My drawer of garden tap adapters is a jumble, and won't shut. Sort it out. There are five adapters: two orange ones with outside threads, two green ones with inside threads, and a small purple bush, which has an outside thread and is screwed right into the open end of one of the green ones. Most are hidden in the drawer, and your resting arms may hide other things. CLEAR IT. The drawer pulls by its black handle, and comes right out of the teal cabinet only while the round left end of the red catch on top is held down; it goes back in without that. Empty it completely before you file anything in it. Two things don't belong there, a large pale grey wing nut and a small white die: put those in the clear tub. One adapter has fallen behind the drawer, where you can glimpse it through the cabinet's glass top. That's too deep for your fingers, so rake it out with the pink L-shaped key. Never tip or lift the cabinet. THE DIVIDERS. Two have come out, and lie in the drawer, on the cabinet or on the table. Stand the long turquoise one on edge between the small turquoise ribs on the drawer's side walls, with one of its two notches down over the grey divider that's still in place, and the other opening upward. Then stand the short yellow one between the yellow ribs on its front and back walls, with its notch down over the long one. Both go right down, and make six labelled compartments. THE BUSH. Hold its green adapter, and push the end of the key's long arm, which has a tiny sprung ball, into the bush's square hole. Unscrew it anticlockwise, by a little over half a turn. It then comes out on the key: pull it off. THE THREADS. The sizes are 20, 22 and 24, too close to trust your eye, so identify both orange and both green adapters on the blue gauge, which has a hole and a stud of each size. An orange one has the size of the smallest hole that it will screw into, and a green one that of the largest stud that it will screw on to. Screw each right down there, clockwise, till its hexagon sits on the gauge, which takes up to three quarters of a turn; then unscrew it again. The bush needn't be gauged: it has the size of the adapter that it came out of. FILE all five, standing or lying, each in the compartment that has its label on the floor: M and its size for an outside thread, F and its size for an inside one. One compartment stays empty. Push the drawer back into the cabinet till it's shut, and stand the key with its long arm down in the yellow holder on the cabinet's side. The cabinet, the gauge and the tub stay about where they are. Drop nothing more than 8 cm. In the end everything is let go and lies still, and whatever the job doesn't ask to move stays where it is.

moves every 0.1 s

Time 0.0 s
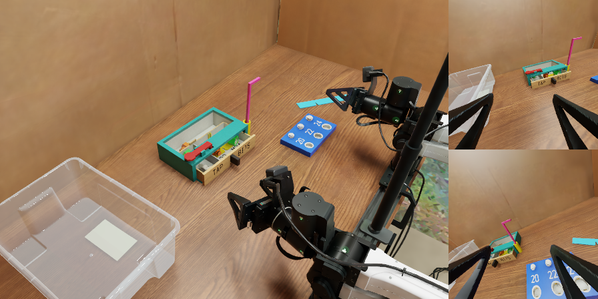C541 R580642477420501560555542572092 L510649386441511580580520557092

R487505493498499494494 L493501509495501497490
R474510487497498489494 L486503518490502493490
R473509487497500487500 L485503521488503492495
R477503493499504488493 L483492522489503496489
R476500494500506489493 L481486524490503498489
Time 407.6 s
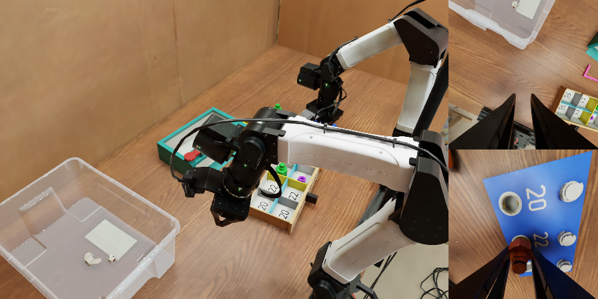C541 R579686483501600500433501575030 L497648364473596505519500598024

R499503498499472500490
R499502498499472500490
R499501498500472500490
R499501498499472500490
R500501497499472499490
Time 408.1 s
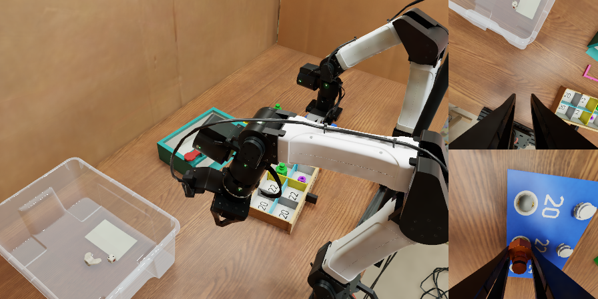C541 R579687483501600500415501553030 L497648364473596505519500598024

R500501497499472499490
R499501497499472499490
R499501498499487500490
R499500498500503500490
R499500498500507500490
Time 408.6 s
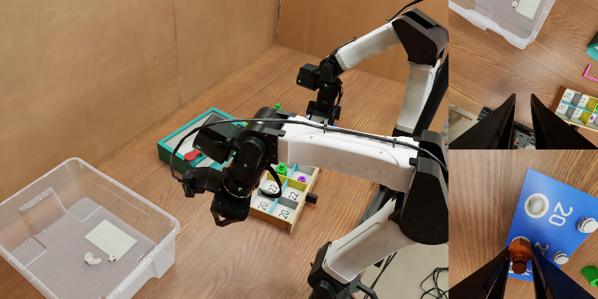C541 R579687483501600500406501535030 L497648364473596505519500598024

R500500497499506499490
R500500497
R499500497
R499499498
R499499498
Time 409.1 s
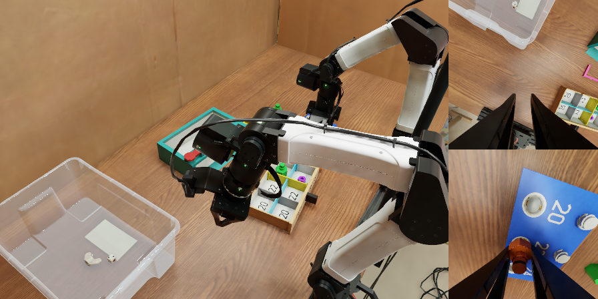C541 R579687483501600500408501538030 L497648364473596505519500598024

hold
hold
R500501499500507500490
R500502499500514500490
R500502499500536500490
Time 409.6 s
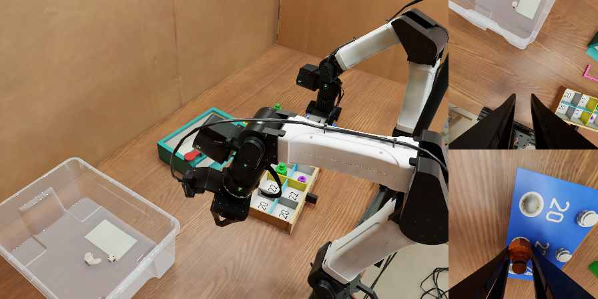C541 R579687483501600500410501544030 L497648364473596505519500598024

R500502499500556500490
R500501499500570500490
R500501499500577500490
R500501500500565501490
R499502500501550501490
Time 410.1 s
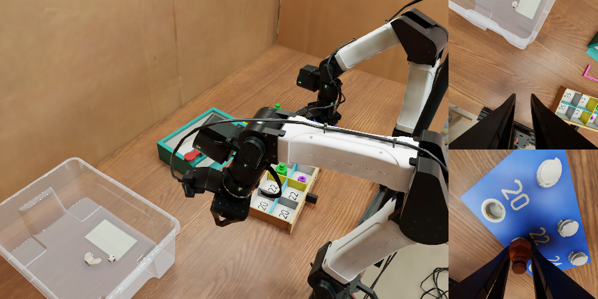C541 R579688483502600499470502595030 L497648364473596505519500598024

R499502500501554501490
R500501500500564500490
R500501500501574500490
R499501500501580500490
R499501501501566500490
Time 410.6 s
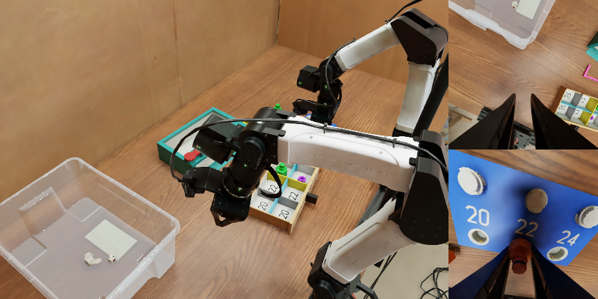C541 R579688482501600497548502588030 L497648364473596505519500598024

R499502501502551500490
R499501502502554500490
R500501502502564500490
R500501502502552500490
R500501502502534500490
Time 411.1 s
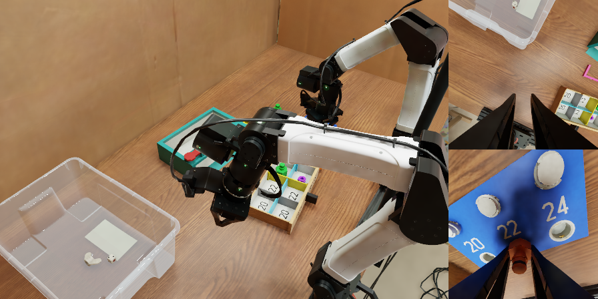C541 R579688482500600496592502540030 L497648364473596505519500598024

R501501503503525499490
R500500500500500500490
R500500500500500500490
hold
hold
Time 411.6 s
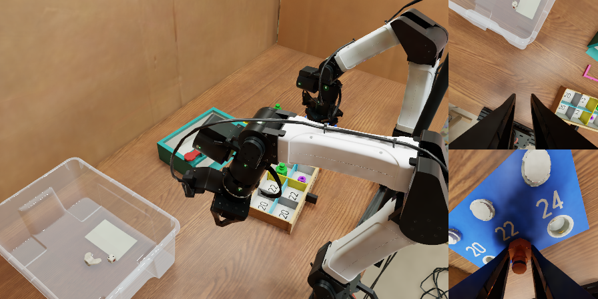C541 R579688482500600497595501531030 L497648364473596505519500598024

R498500503502491501490
R498499504503484501490
R499499503502461501490
R499499503502442501490
R499499503503427501490
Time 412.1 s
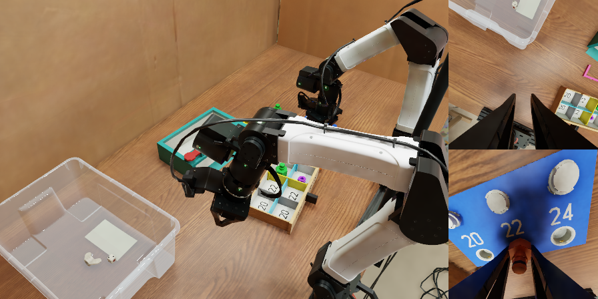C541 R579688482501600497578501562030 L497648364473596505519500598024

R498499503502420501490
R498499503502433501490
R498498502501447501490
R497498502501443502490
R497499502500433502490
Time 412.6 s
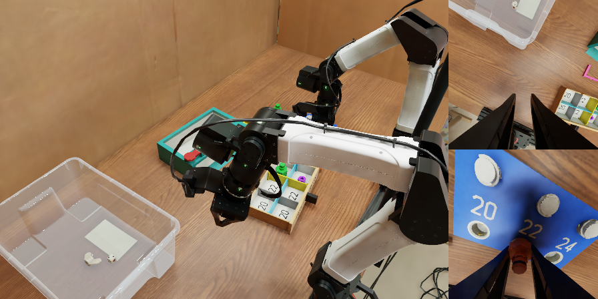C541 R579688483502600499514501599030 L497648364473596505519500598024

R496499501500423502490
R496499500500418502490
R496498500499431502490
R496498499499446502490
R496498499499442502490
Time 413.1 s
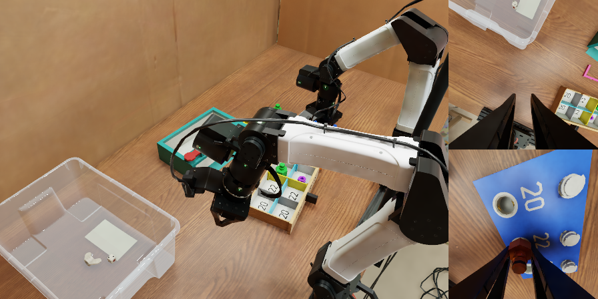C541 R579688483503600500437501578030 L497648364473596505519500598024

R496499500499433502490
R496499500499440502490
R496499499499452502490
R497499499499470502490
R497499499499482501490
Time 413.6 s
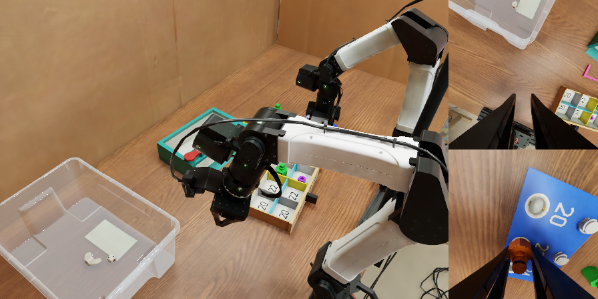C541 R579688483502600501405502531030 L497648364473596505519500598024

R497499498499490501490
R497499499499494501490
R498499499499496501490
R498499499499497501490
R498499499
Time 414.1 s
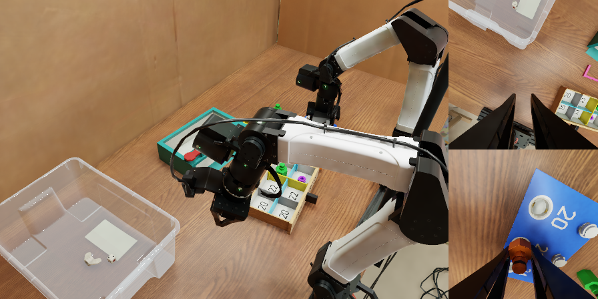C541 R579688483502600501403501526030 L497648364473596505519500598025

R498500499
R498500499
R498500499
R498500499
R498500499
R498500499
R498500499
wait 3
R498500500499500501515
R499500500499500501515
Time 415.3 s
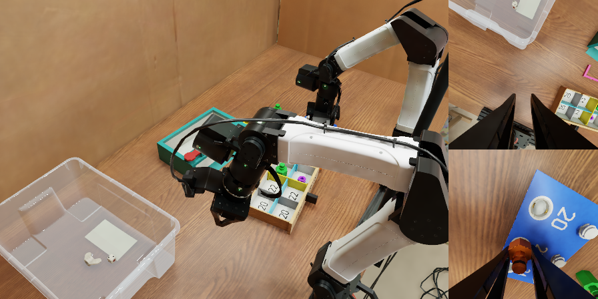C541 R578688482501600499403501525036 L497648364473596505519500598025

R498500499499500501512
R500498503
R502498505503500499500
R502498505503500499500
R502498505503500499500
R502498505503500499500
R502498504503500499500
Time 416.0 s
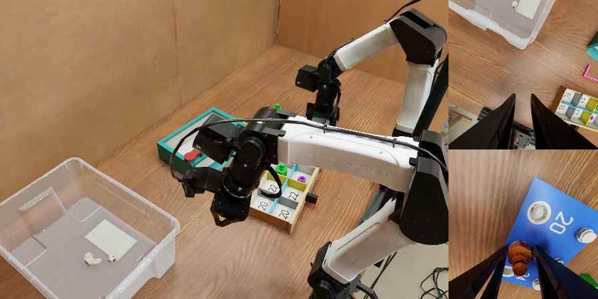C541 R578688482501600498403501525043 L497648364473596505519500598025

R501498503
R500498502
R499498502
R499498501
R499498501
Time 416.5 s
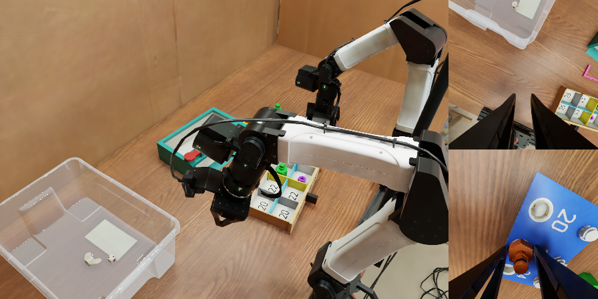C541 R578688482502600500403502525043 L497648364473596505519500598025

R499498500
hold
hold
hold
hold
R500500500500520500500
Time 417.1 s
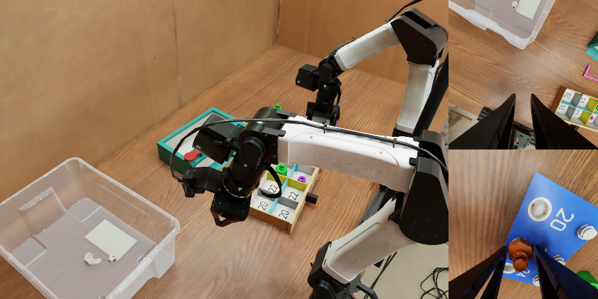C541 R578687482501600500403501525043 L497648364473596505519500598025

R500500500500540500500
R500500500500557501500
R500500500500565501500
R501501499499569500500
R502502498498571500500
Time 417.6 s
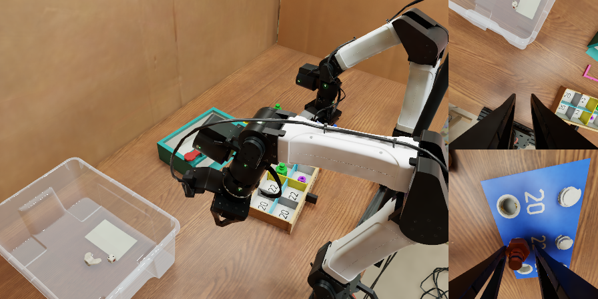C541 R578687483500600500440500580043 L497648364473596505519500598025

R502502498498572500500
R502502498498572500500
R502502497498573500500
R503502497498573500500
R503502497498573500500
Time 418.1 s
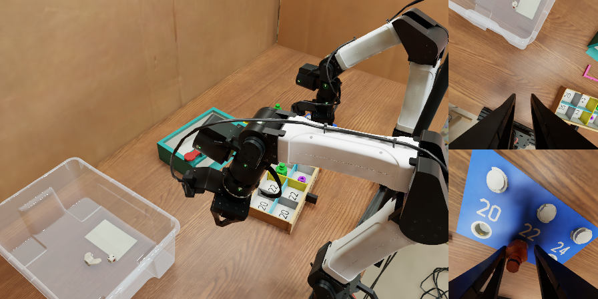C541 R578687484500600500522500598043 L497648364473596505519500598025

R503503497498573500500
R503503496498553500500
R503503496498533499500
R503503496499517499500
R503503496499509499500
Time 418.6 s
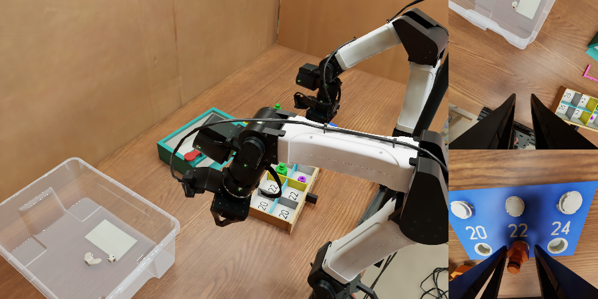C541 R578687484500600500567500574043 L497648364473596505519500598025

R503503496499505499500
R503503496498503499500
R503503496
R503503496
R503503497
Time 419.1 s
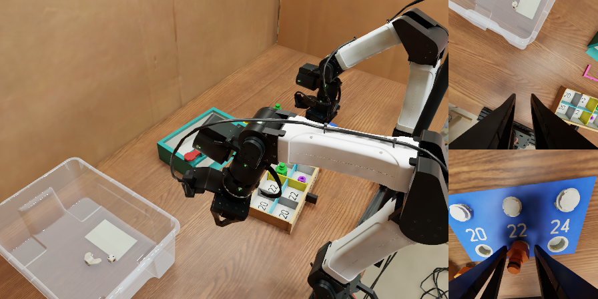C541 R578687484500600500571500571043 L497648364473596505519500598025

R503503497
R503502498
R502502498
R501501499
hold
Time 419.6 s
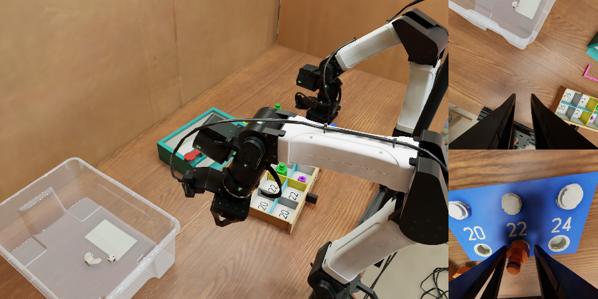C541 R578687483500600499571500571043 L497648364473596505519500598025

hold
R500501499500499500460
R500501499500499500460
R502501501501499499467
R502501501501499499467
R502501501501499499467
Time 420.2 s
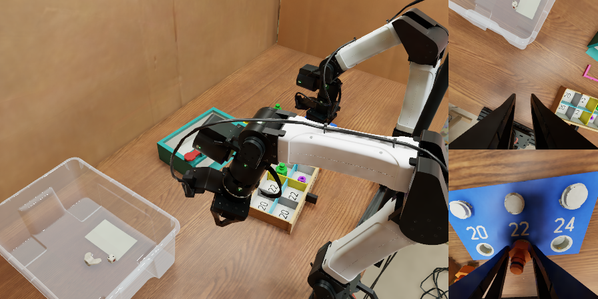C541 R578687483499600498570502571035 L497648364473596505519500598025

R502501501
R502501501
R502501501
R502501501
R502501501
R502501501
R502500501
R502501501
R502501501
R502501500
R502500500
R502500501501493499490
R502500501501486499490
